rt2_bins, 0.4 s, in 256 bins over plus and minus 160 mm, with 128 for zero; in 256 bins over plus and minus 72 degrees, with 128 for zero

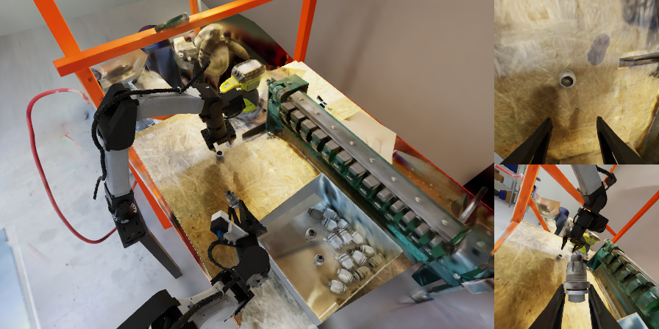R 283 -20 205, 28 96 0, 79 -23 57, 31. L 382 255 99, 13 4 -99, 99 -9 12, 57. Camera 137 -301 875, 30 47 -83, 85 -52 1

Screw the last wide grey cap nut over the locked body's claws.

0 128 128 128 128 128 128 255 133 139 118 127 132 130 96
